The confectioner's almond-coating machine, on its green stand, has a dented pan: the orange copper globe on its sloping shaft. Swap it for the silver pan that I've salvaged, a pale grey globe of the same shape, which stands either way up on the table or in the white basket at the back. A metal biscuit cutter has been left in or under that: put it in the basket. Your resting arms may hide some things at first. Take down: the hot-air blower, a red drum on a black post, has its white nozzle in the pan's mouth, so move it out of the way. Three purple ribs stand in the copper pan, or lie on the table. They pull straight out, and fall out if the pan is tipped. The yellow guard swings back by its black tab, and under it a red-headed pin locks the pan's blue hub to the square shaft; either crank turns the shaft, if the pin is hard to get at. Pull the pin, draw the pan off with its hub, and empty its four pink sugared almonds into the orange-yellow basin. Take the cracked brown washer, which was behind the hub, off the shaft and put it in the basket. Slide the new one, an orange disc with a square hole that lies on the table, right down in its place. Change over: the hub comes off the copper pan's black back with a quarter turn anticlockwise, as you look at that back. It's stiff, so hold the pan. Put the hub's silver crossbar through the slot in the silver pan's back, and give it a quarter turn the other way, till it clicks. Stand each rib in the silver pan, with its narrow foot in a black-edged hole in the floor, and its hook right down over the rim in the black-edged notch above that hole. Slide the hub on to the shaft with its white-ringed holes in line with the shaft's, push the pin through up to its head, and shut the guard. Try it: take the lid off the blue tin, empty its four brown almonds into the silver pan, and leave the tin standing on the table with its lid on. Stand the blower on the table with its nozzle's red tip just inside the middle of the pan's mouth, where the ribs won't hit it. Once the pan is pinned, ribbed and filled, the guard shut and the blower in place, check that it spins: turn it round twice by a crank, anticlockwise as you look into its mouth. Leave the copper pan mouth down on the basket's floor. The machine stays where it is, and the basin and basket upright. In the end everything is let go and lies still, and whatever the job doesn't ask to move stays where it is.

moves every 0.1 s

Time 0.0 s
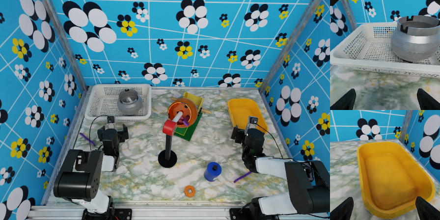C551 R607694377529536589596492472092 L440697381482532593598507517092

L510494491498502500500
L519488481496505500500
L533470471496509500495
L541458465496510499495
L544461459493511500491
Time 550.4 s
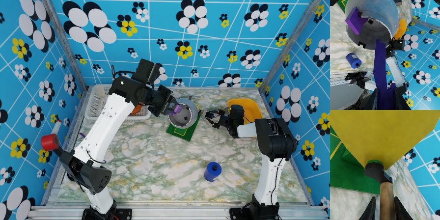C551 R560706408432535564533437570029 L514634360571567522547432556027

R500505498 L504492500502502496490
R500505498 L504492500502502496490
R500505498 L504492500502502496490
R500504499 L504492500502502496490
R500503499 L504492500502502496490
R500502499 L503492500502502496490
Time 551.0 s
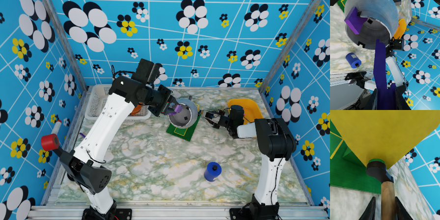C551 R560707408432535564533437570029 L514634360572566522547431556027

R500502499 L503493499502502497490
L502495499
R500502499 L502496499
R500502499 L502496499
L501496499
L501496499
L501496499
L501496499
L501496499
L501496499
L501496499
L501496499
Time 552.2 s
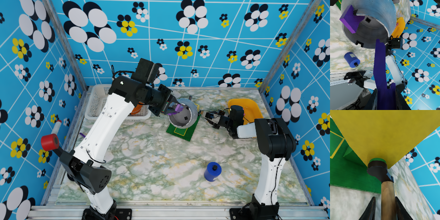C551 R560707408432536564533437570029 L515633360573565521546430555027

L501497499
L501497499
L500497499
L500498499
L500498499
L505505499504505505490
L509512499508510510490
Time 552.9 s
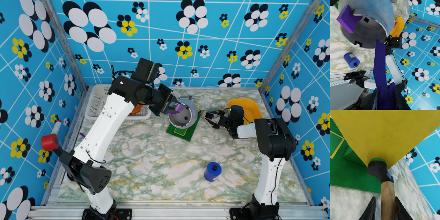C551 R560707408432536564533437570029 L515632360574564522547429552027

L512518505510511512490
L513527511508510512490
L510535516503506510490
L507537519500502508490
L508534520499501506490
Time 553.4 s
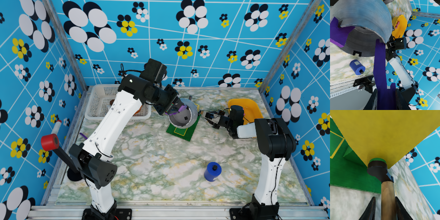C551 R560707408432536564533437570029 L519638364570568519557429541027

L509533522499500504490
L508527518499500504490
L508521516500500503490
L508514515501500502490
L508513516
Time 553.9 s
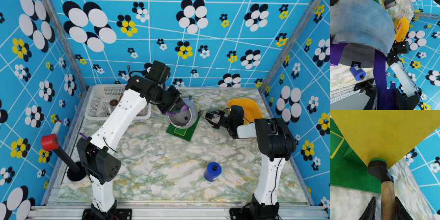C551 R560707408432536564533437570029 L522644369570569519559430540027

L508513516
L507511513
L506509512
L506508512
L507509513
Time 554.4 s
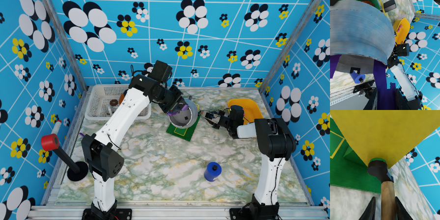C551 R560707408432536564533437570029 L524646371570569518559430541027

L506508511
L505507509
L504505508
L503504507
L502505506501499502490
L500507505500498502490
L500507505500498502490
L501507505
L501506505
L501506505
L501506505
L501506505
L501506505
L501506505
L501506505
L501506505
L501506505
L501506504
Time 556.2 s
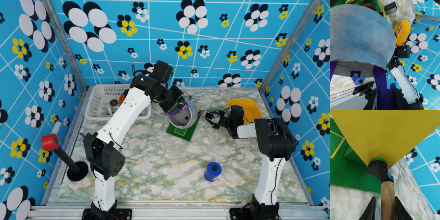C551 R560707408432536564533438571029 L524647373569570519559431541027

L501505503
L501504502
L501504501
L502504501
L502504501
L501504501
L501504501
L501504501
L502504500
L502504501
L501504501
L501503501
L501503500
L501503500
L500505502497497497490
L500508503495493494490
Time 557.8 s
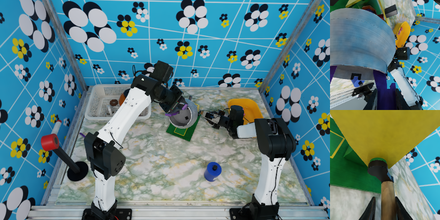C551 R560707408432536564533438571029 L525649375568570520558431543027

L500507502495494494490
L499500499497496495490
L497498499498497498490
L496498498
L497499498
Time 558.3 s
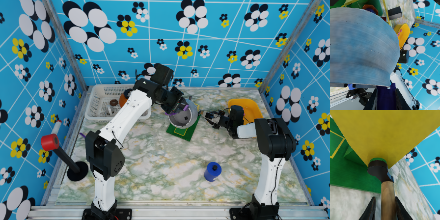C551 R560707408432536564533438571029 L526652376570568520554430548027

L497501499
L498499500500499499490
L499497501
L499496502501499499490
L499499501
L499502501501498501490
L498503500
